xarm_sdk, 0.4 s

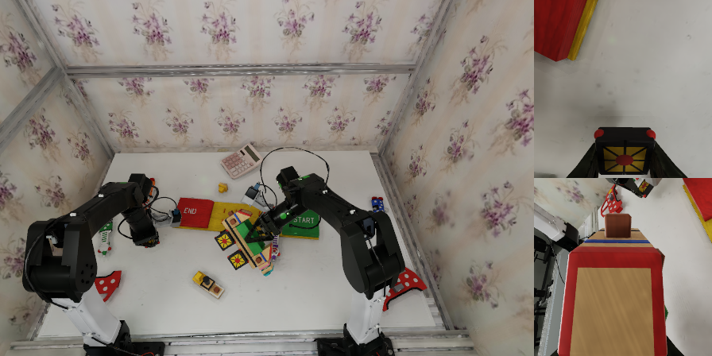R 270 -27 158, -30 81 -50, 72 -16 -68, 52. L 320 300 52, 0 -1 -100, -92 -39 0, 43. Camera -126 -59 878, 65 -2 -76, -2 -100 1
right.set_servo_cartesian([269.8, -26.7, 158.4, -126.5, -32.2, 42.0])
right.set_gripper_position(469)
left.set_servo_cartesian([320.1, 299.7, 51.6, 179.9, -0.3, -67.0])
left.set_gripper_position(387)

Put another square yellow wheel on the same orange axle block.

right.set_servo_cartesian([270.8, -19.3, 181.7, -142.7, -55.7, 61.8])
right.set_gripper_position(96)
left.set_servo_cartesian([322.9, 286.3, 109.5, 182.6, -5.2, -46.1])
left.set_gripper_position(0)
